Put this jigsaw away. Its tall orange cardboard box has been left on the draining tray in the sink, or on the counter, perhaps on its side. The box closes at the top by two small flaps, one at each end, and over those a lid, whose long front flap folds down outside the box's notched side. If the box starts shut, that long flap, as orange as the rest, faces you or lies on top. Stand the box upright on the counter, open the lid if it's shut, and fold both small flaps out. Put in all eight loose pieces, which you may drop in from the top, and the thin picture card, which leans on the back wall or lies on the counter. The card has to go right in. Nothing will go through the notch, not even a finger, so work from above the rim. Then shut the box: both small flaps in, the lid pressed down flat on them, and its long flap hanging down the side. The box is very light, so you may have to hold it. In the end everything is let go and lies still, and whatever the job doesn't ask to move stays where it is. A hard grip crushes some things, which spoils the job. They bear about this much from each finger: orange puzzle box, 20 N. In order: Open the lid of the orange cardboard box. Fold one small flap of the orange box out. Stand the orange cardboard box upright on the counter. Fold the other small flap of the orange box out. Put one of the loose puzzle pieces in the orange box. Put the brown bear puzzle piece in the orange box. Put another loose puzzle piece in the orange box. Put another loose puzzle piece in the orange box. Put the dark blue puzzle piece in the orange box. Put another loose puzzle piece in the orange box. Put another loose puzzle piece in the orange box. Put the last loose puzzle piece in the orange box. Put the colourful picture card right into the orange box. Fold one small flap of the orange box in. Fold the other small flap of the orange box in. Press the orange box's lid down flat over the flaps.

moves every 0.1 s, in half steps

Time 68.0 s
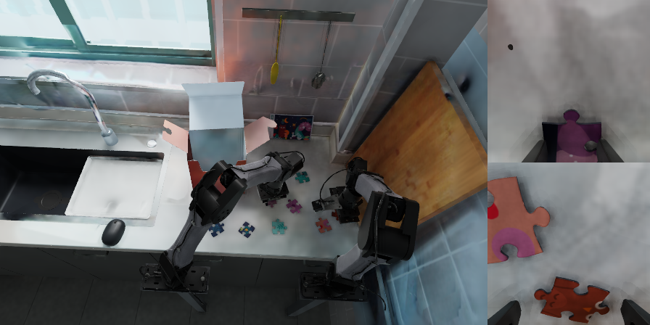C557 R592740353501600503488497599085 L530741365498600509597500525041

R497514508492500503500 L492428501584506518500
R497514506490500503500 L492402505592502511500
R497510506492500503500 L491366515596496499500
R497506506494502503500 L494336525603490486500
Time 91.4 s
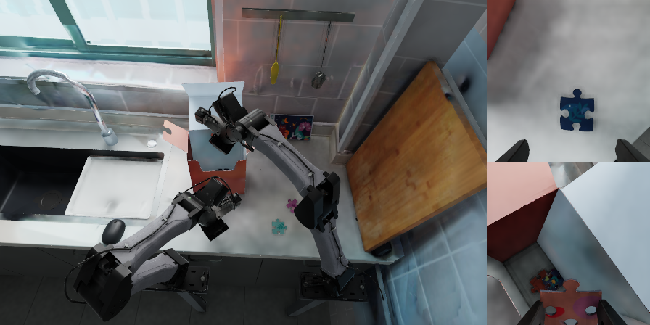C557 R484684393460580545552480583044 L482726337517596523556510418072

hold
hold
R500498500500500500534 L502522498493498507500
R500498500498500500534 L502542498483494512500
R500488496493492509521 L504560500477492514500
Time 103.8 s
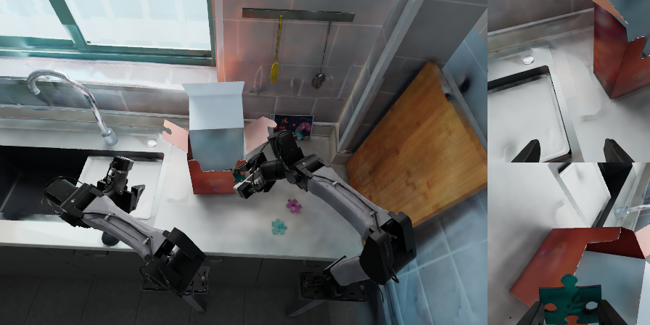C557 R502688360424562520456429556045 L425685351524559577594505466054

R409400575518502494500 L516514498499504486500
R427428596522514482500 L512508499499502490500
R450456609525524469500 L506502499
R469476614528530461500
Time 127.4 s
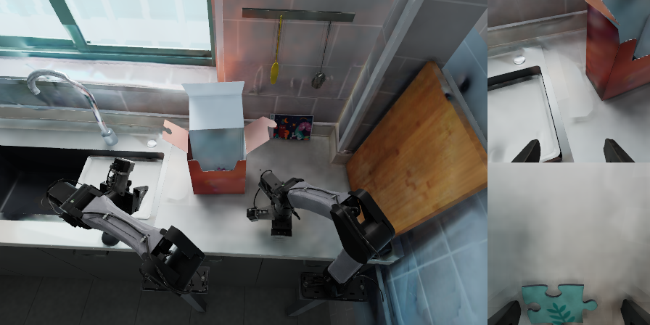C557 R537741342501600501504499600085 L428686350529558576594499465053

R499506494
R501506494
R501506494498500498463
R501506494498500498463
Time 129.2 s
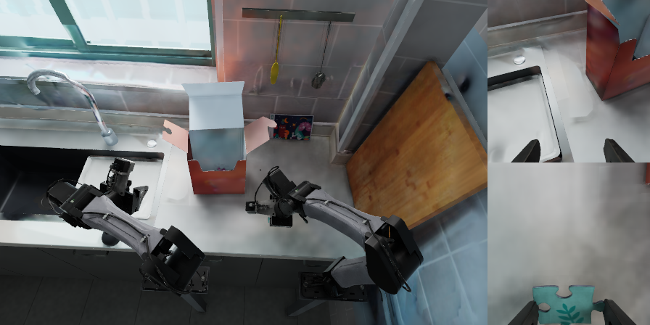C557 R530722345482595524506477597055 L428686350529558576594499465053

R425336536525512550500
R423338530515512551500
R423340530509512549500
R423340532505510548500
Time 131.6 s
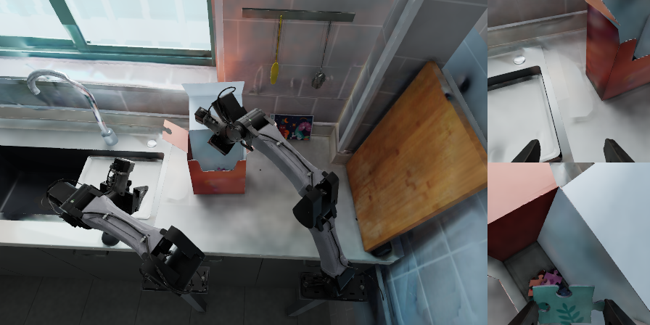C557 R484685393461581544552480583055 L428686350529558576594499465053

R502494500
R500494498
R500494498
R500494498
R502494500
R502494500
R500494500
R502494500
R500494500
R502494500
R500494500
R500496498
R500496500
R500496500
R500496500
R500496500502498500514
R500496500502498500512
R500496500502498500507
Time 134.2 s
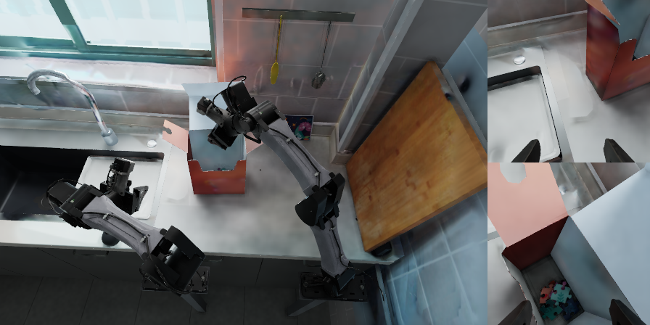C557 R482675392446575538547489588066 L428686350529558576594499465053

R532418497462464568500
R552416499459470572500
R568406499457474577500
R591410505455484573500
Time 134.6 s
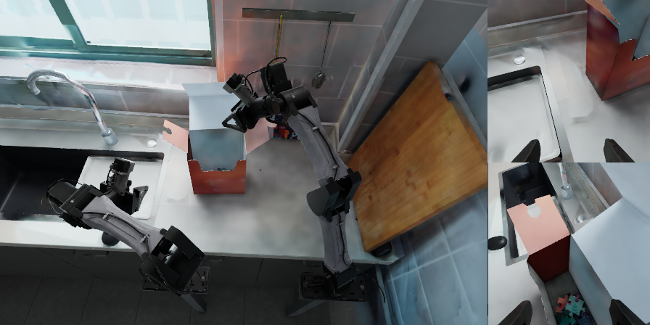C557 R493662397422558523538516591066 L428686350529558576594499465053

R608410512455492571500
R617438521450506561500
R621468528445516554500
R614514539442528540500
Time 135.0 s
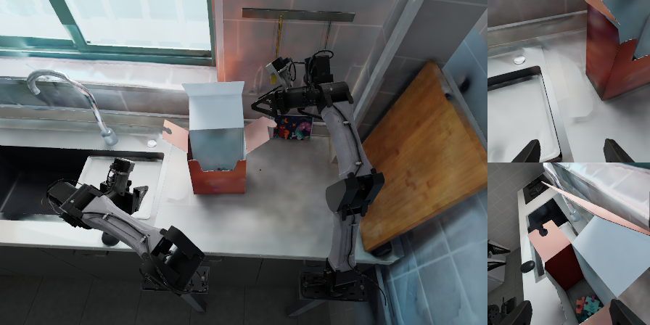C557 R516652403409537521538548579066 L428686350529558576594499465053

R609544550439536530500
R594574553440544520500
R584592556441550512500
R576610555444556503500
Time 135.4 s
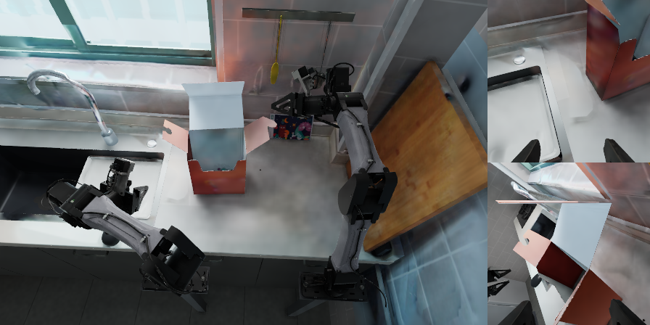C557 R532664409413539531549572549066 L428686350529558576594499465053

R572618559447562497500
R572626557451568493500
R574632557455572490500
R574632555459576492500
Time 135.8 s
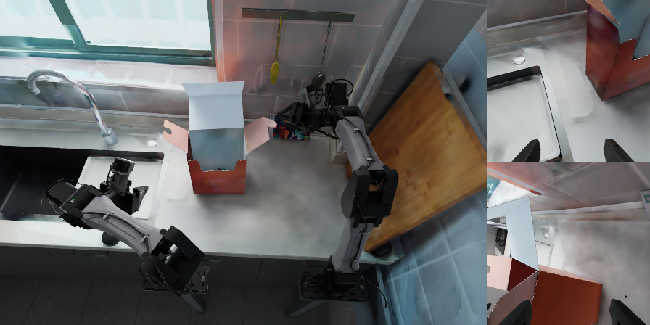C557 R540685414427554543563576512066 L428686350529558576594499465053

R576630555463580492500
R578624553469584493500
R575618551473586495500
R571608547480590498500
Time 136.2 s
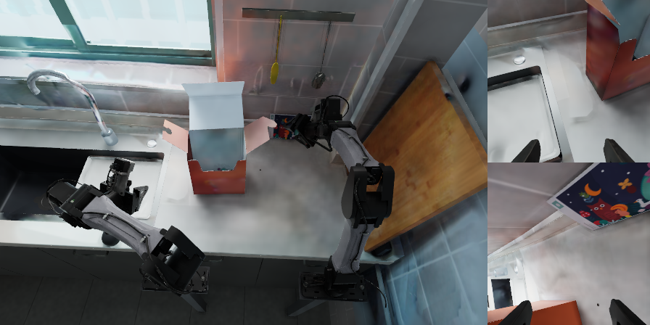C557 R550705418450568554565570472066 L428686350529558576594499465053

R567600548486592501500
R559592544495592509500
R552586541501592512500
R552580539508592519500
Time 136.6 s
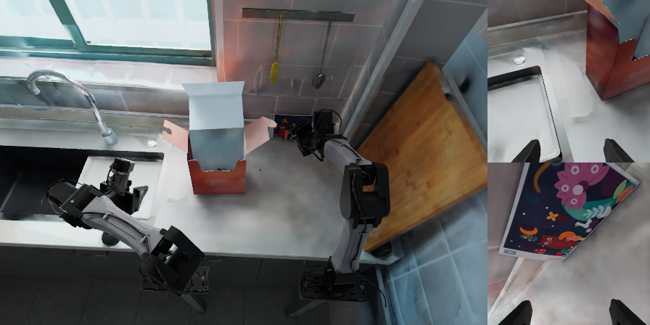C557 R556716420472571564550568447066 L428686350529558576594499465053

R552572539512592525500
R546564538517586528500
R542562534519580532500
R533556525517564528500
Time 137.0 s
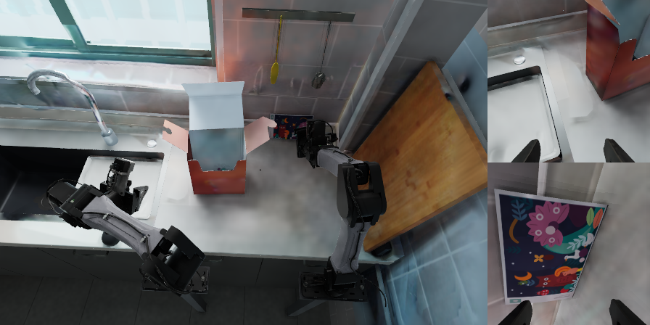C557 R562722424494564577516577438066 L428686350529558576594499465053

R528550517514552525500
R521542512510534515500
R515540509505522510500
R510546503499514506500
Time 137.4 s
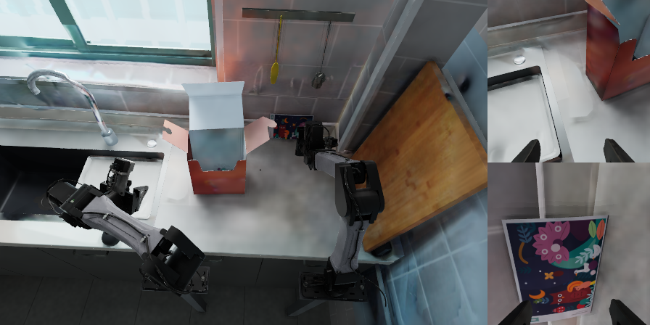C557 R564721427501557582500582443066 L428686350529558576594499465053

R508552499496510502500
R506556495494506501500
R504556496494506501500
R503550494492504501500
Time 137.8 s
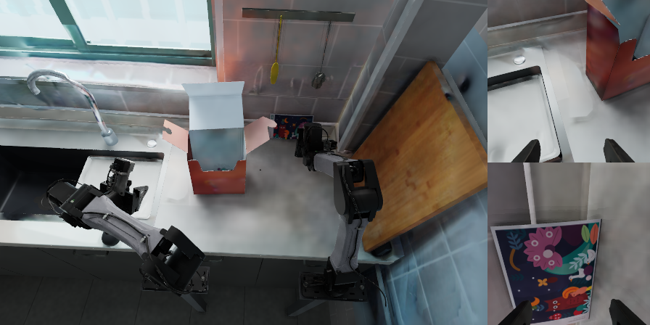C557 R565726426503559581498581441066 L428686350529558576594499465053

R502530496
R500506500
hold
hold
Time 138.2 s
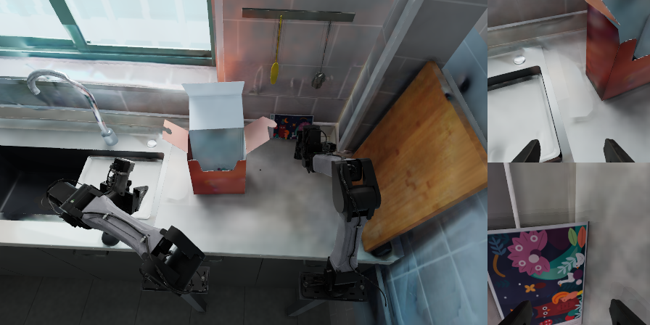C557 R565728426504559580497581441066 L428686350529558576594499465053

hold
hold
R498504502500500500460
R495508507500500500460
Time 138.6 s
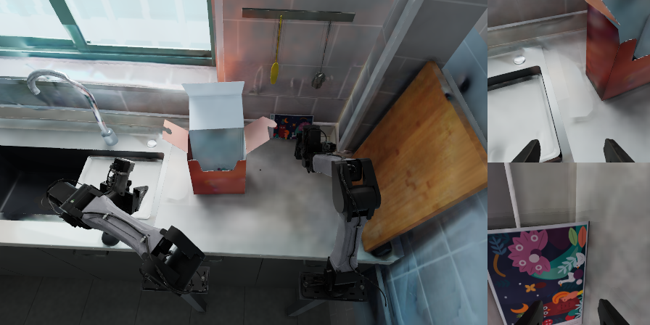C557 R565728426504559581497581441037 L428686350529558576594499465053

R495510509500500500460
R495512513500500500479
R496508517500500500491
R494502519
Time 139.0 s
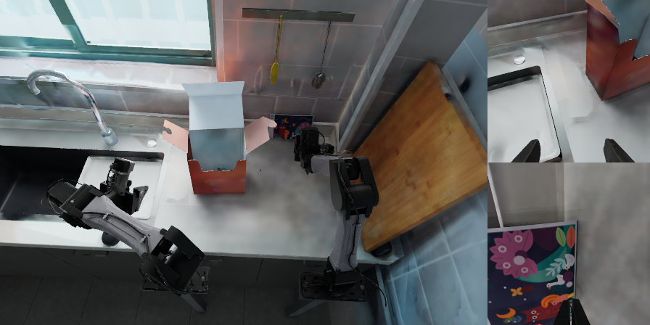C557 R564732426504561579498579439003 L428686350529558576594499465053

R492496525
R493494527
R493494527506500501500
R495494527506500499500
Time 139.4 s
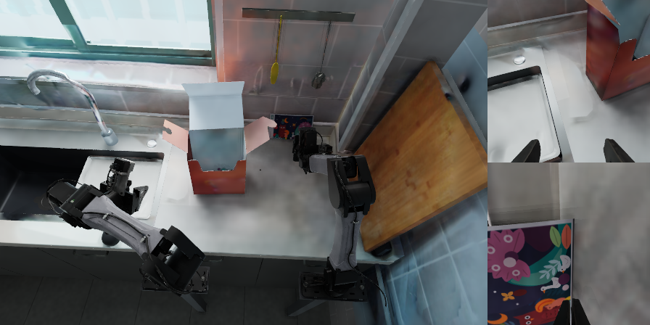C557 R563734427504561579498579439003 L428686350529558576594499465053

R493496527
R493492529506500501500
R493492529506500501500
R495494529
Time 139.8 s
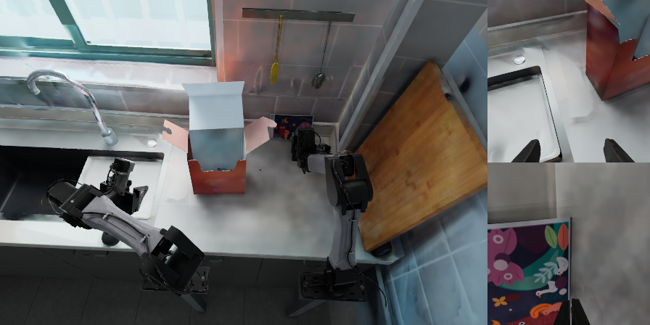C557 R562736429504561579498579439003 L428686350529558576594499465053

R495494529
R495494529
R495494529
R495494527
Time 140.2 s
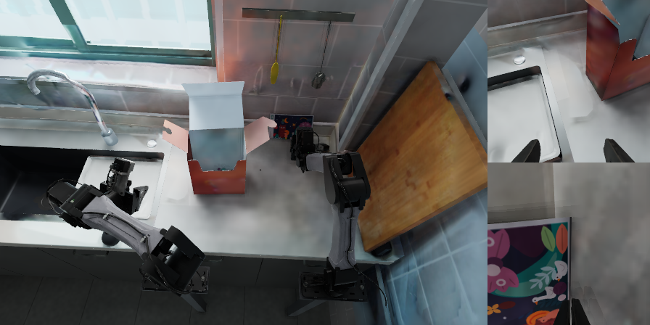C557 R562738431503561579498579439003 L428686350529558576594499465053

R495494529
R495494529
R495492531
R495486531
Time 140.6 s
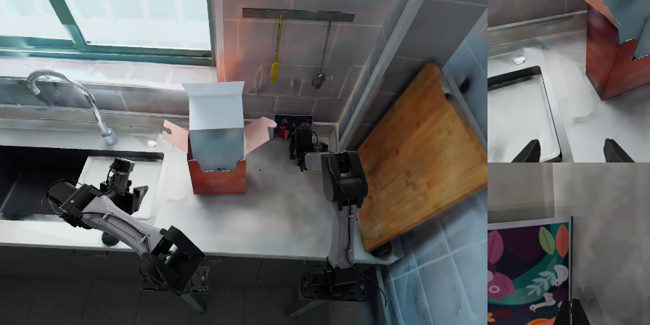C557 R561739433503561579498579439003 L428686350529558576594499465053

R495484531
R497484526
R496486524
R498490520
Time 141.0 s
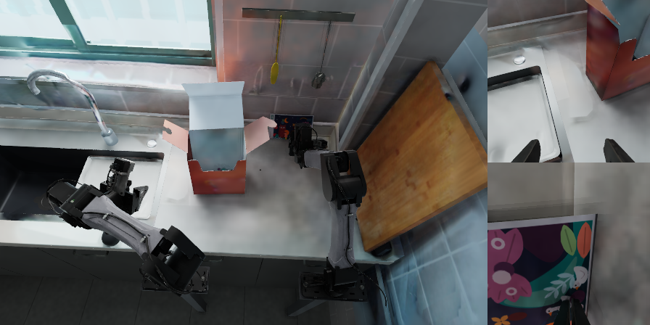C557 R561737437503558581498581442003 L428686350529558576594499465053

R498494518
R500496516
R501500514494500499500
R501500514494500499500
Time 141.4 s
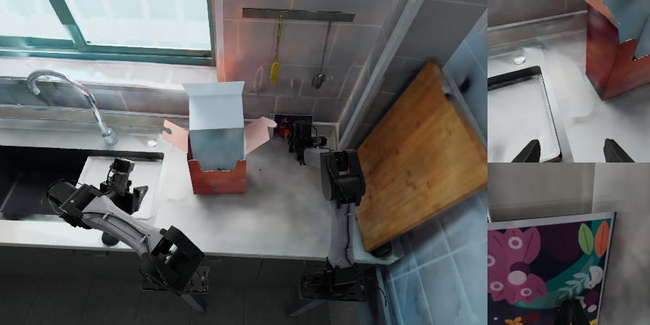C557 R560735439503557582497582443003 L428686350529558576594499465053

R501500512494500499500
R503502510494500499500
R503502510492500499500
R503504510492500499500
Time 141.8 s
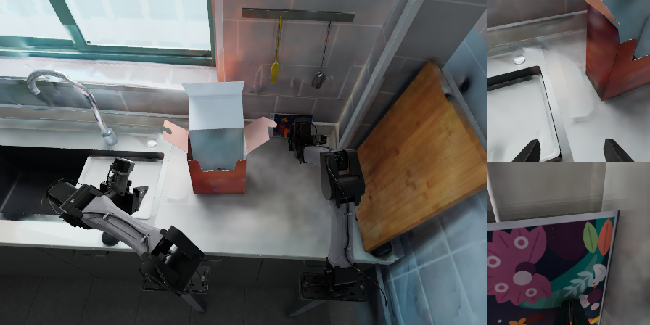C557 R560734441503557582497582443003 L428686350529558576594499465053

R503504510494500499500
R505504508494500499500
R505504506494500499500
R505504506494500499500
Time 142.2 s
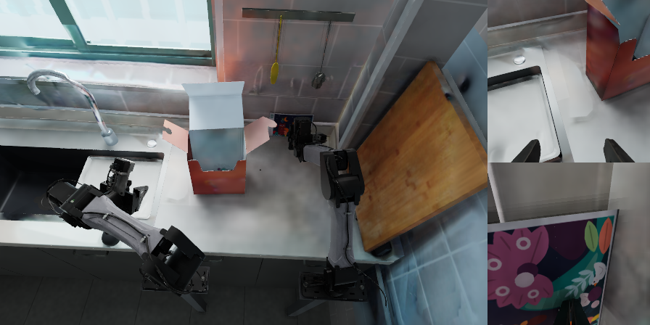C557 R560733442503557582497582443003 L428686350529558576594499465053

R505504506494500499500
R504506504494500499500
R504506504494500499500
R506506503494500499500
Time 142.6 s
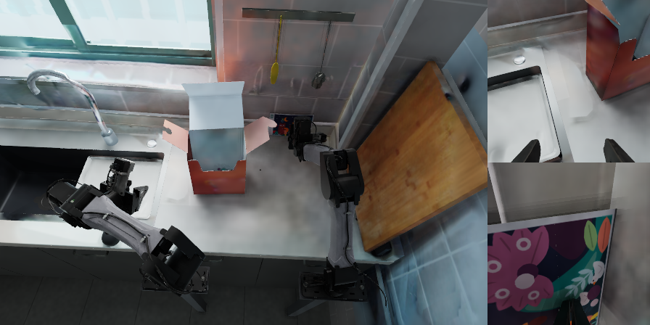C557 R560733442503557582497582443003 L428686350529558576594499465053

R506506501
R506506499
R504504498
hold
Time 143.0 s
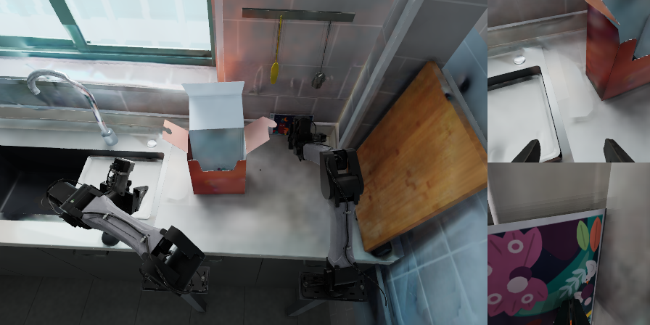C557 R560734442503560580498580441003 L428686350529558576594499465053

hold
R500496502
R500496502
R500496502
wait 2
R501496506
R499494508
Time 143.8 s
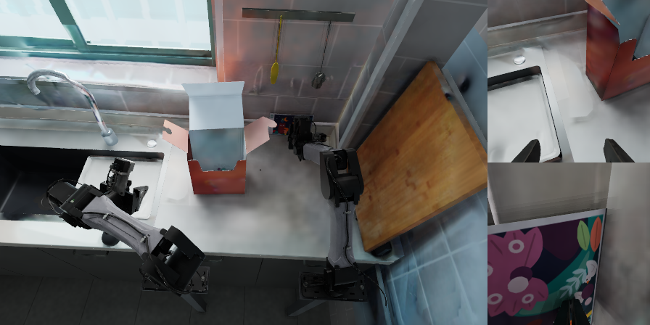C557 R560734443503559580498581441003 L428686350529558576594499465053

R499494510
R501500506
R500504502
R500504502
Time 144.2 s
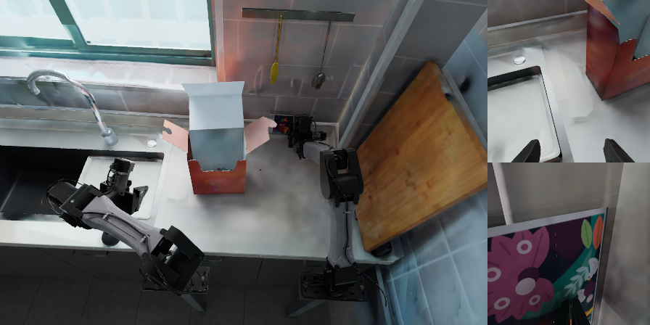C557 R560733444503559580498581441003 L428686350529558576594499465053

R501502490
R502498480
R505484471
R507466465
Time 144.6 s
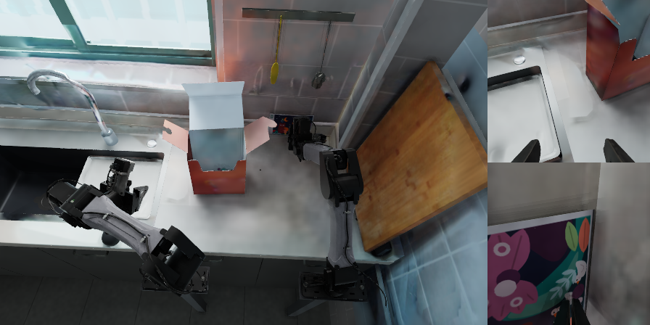C557 R560736442504561579498579439003 L428686350529558576594499465053

R510428475
R513392485510500501500
R517382490510500501500
R519396490506500501500
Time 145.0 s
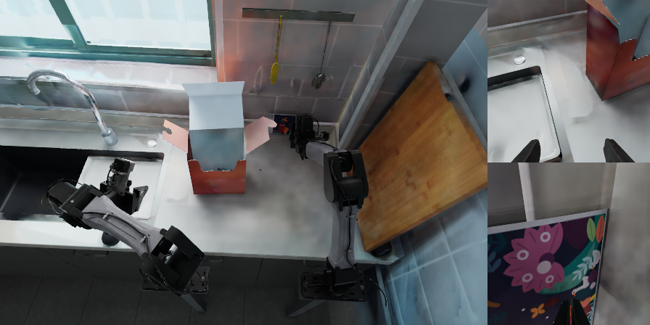C557 R561728439504561580498580440003 L428686350529558576594499465053

R519420490
R513434493
R507444493
R504446496506498501500
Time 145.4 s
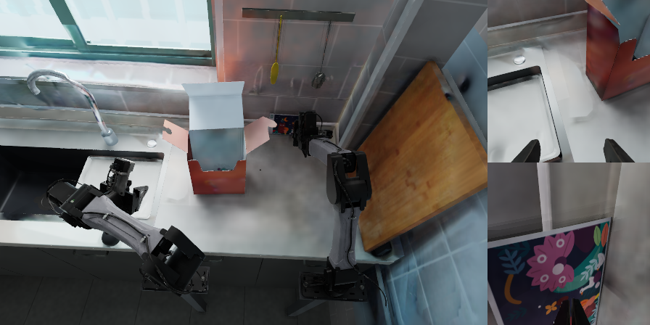C557 R563725439505562578498578438003 L428686350529558576594499465053

R502444498508498503500
R502442500508498503500
R502442500510498503500
R502442500510498503500
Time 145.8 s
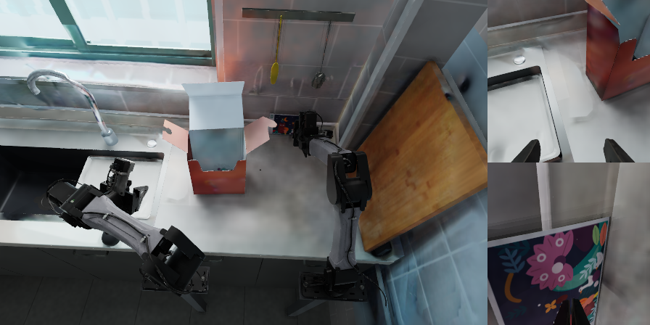C557 R563724438504562578498578438003 L428686350529558576594499465053

R502446502510498503500
R502466500506498501500
R500492498
R500510498
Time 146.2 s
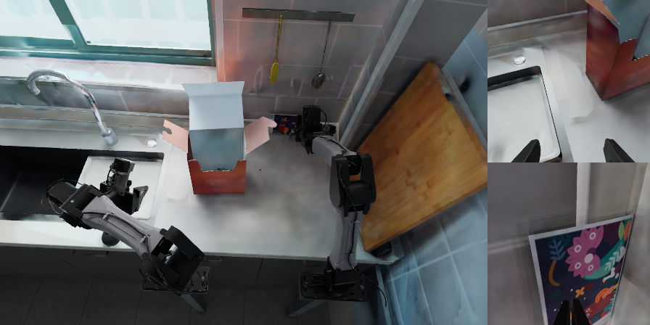C557 R563716439503558581497581442003 L428686350529558576594499465053

R500514498
R500512498
R500512498
R500512498
R500512498
R500512498
R500512498
R500510498
R500510498
R500510498
R500510498
R500510498
R500510498
R500510498
R500510498
R500504498498500500531
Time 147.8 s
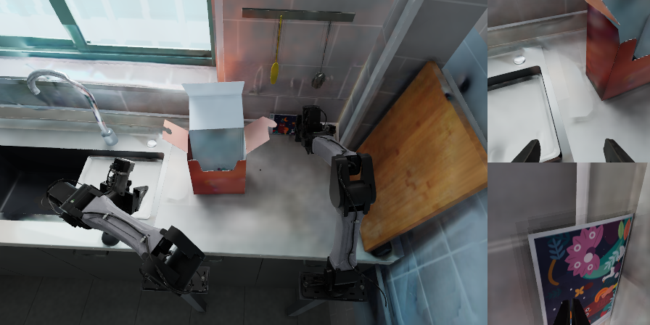C557 R563717439503559581498581441010 L428686350529558576594499465053

R500496498498500500531
R500494498498500500517
R500486500
R500478504
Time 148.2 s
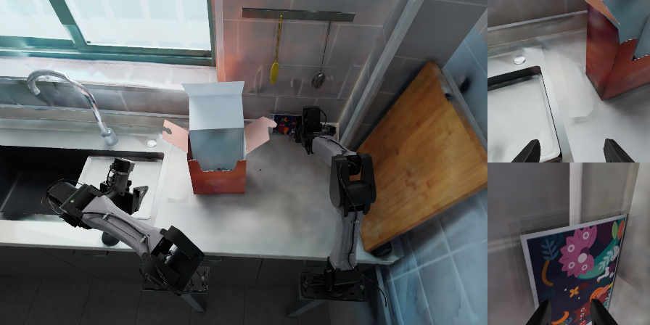C557 R563718438503561580498580439034 L428686350529558576594499465053

R501474506
R499468514
R500462522506500499500
R500462524508500501500
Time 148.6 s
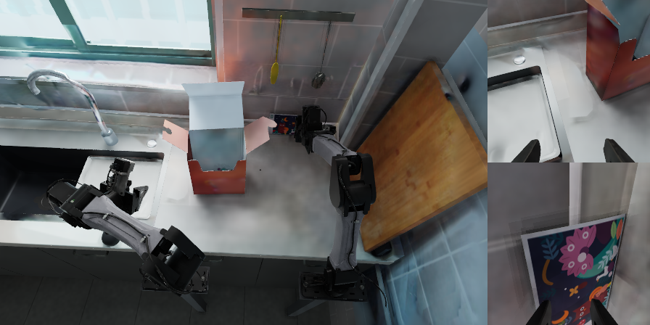C557 R563716438503561579498579439034 L428686350529558576594499465053

R501472526506500501500
R500486524
R502488524
R502490524
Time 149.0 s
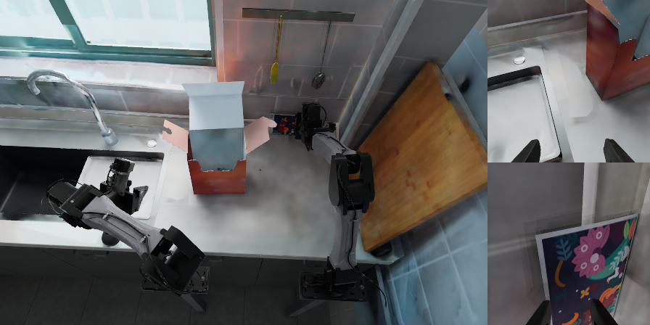C557 R563716440503560580498580440034 L428686350529558576594499465053

R503490526
R502488524
R502492522
R502494518
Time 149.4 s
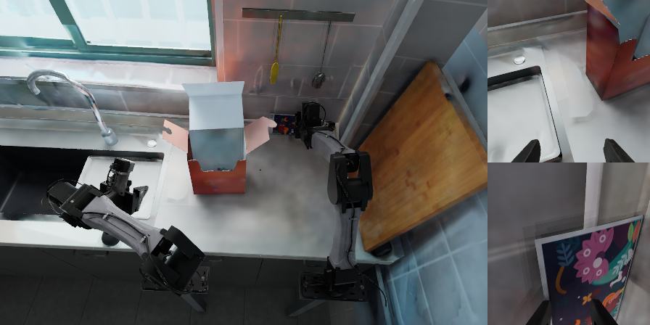C557 R563717442503561579498579439034 L428686350529558576594499465053

R502496518
R502496518
R502494518
R502490518506500501500
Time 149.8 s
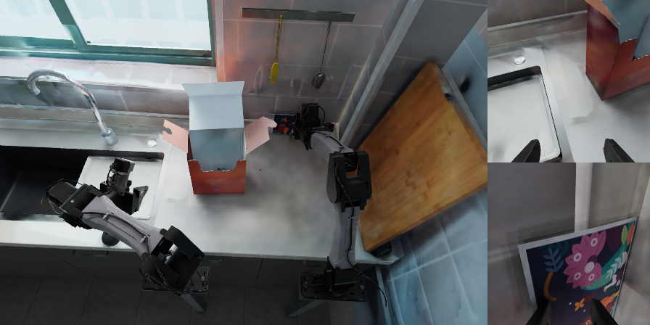C557 R563719442503562578498578438034 L428686350529558576594499465053

R502486518508500501500
R502484518508500501500
R502482518508500501500
R502482518508500501500
R502482518508500501500
R502482518508500501500
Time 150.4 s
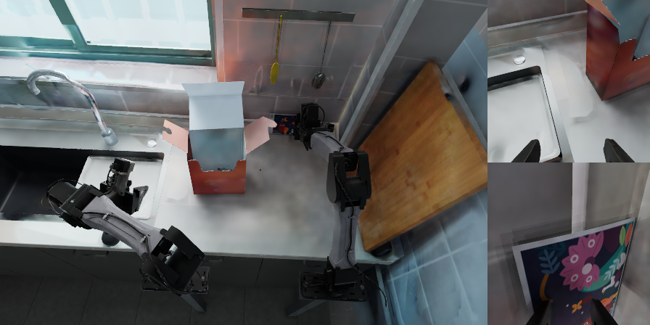C557 R563720442504562578498578438034 L428686350529558576594499465053

R502480516508500501500
R499480514508500501500
R499482510508500501500
R499488506
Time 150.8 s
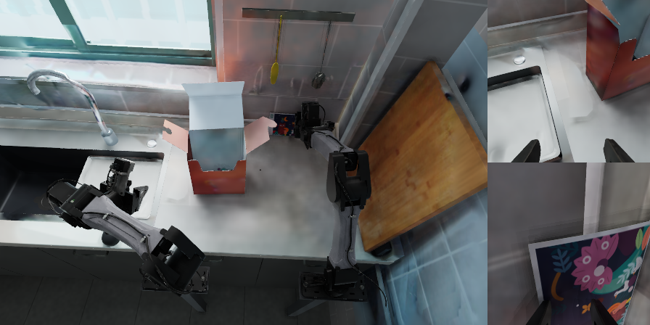C557 R564718444504560580498580440034 L428686350529558576594499465053

R498494504
hold
hold
hold
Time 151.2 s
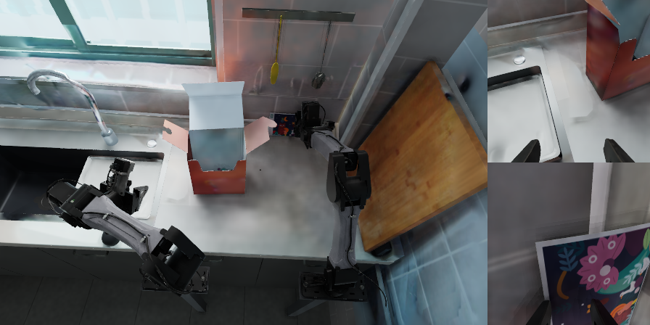C557 R564717445503559581497581441034 L428686350529558576594499465053

hold
R498504484498500500472
R497506470498500500472
R492526459498500500487
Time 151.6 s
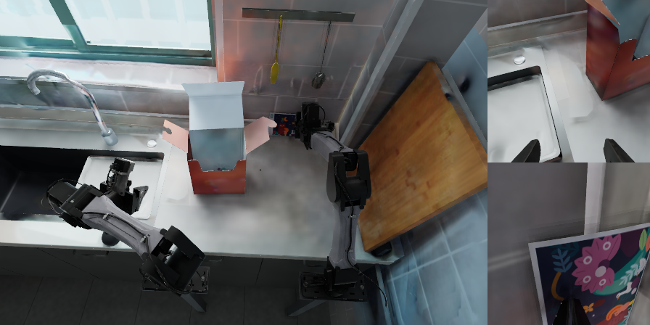C557 R564718444503559581497581441004 L428686350529558576594499465053

R487540451
R482538464
R482532480510500501500
R480526496514500501500
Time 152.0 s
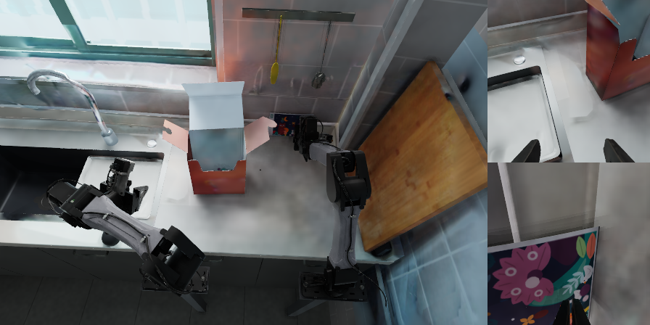C557 R564731438504563577498578437004 L428686350529558576594499465053

R476536500510500501500
R476540504
R480542504
R484528506
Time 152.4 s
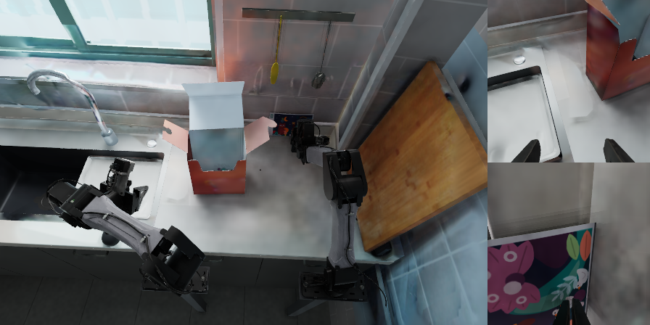C557 R562736439503560580498580440004 L428686350529558576594499465053

R485504512
R486486517
R488484517
R489496509
